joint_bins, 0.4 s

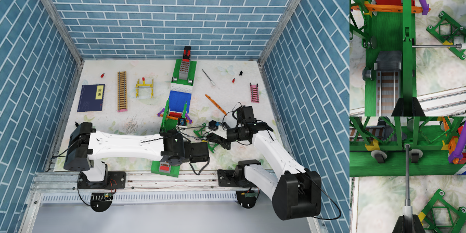R joints 5 54 27 -45 -48 -65, 159 -164 110, 13 76 -64, 98 -19 -3, 11. L joints -87 97 82 -68 -29 -74, 99 -22 170, 50 -9 -86, -19 -98 -1, 11. Camera -171 13 890, 49 -3 -87, -1 -100 2

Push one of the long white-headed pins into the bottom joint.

134 125 126 133 130 136 0 128 128 128 128 128 128 0
